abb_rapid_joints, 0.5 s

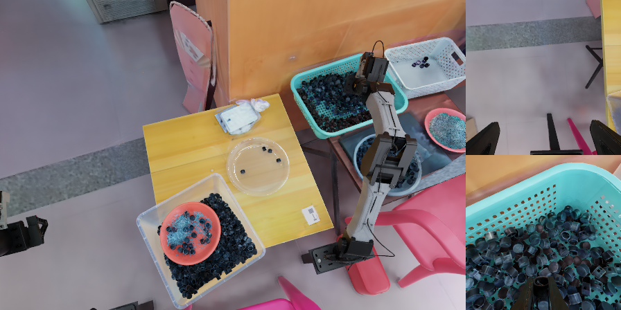R joints -24 135 120 -31 2 1, 571 -656 93, 62 -31 -72, -43 -90 1, 15. L joints 13 77 98 -85 6 12, 275 445 272, 45 0 -89, -1 -100 0, 92. Camera 51 -28 966, 37 -10 -92, -26 -96 0
T_ROB_R: MoveAbsJ [-23.5,135.4,119.8,-31.0,1.8,1.1], vmax, fine, tool0;
T_ROB_R: g_MoveTo 15.3;
T_ROB_L: MoveAbsJ [12.9,77.4,98.1,-84.5,5.9,12.2], vmax, fine, tool0;
T_ROB_L: g_MoveTo 92.2;

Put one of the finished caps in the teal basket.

T_ROB_R: MoveAbsJ [-24.3,138.6,119.8,-28.4,-0.3,-0.5], vmax, fine, tool0;
T_ROB_R: g_MoveTo 0.0;
